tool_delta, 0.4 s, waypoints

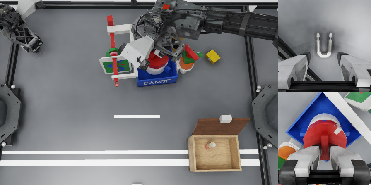R 44 703 339, 1 100 3, -78 -1 62, 12. L -388 800 411, 0 100 0, 82 -1 -57, 50. Camera 821, -1 96 29, 100 1 0

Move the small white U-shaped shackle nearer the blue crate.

R500500500500500500488 L499500510500500500501
